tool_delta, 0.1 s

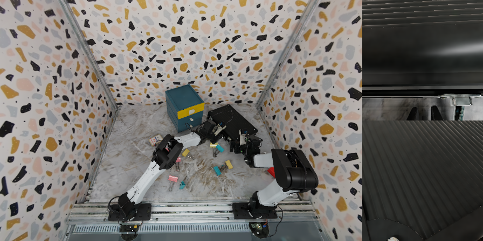R 356 831 500, -5 60 80, 100 2 5, 89. L 247 851 573, 68 60 42, 51 3 -86, 11. Camera 877, 0 77 64, 100 1 0

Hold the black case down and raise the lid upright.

R530515488499501500500 L470503505499490498499
